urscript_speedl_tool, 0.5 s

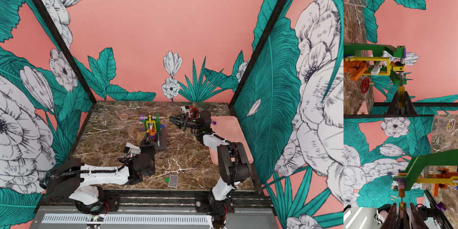R 10 652 494, -98 -3 20, -3 100 -2, 18. L -110 648 390, -13 -1 99, -4 -100 -2, 9. Camera 910, 1 78 63, 100 -2 0

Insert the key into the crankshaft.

speedl(in_tool([-0.001, 0.000, 0.000, 0.00, 0.00, 0.00]), a=5) # right
rq_move(204) # right
speedl(in_tool([-0.001, 0.001, 0.015, 0.00, 0.00, 0.00]), a=5) # left
rq_move(255) # left
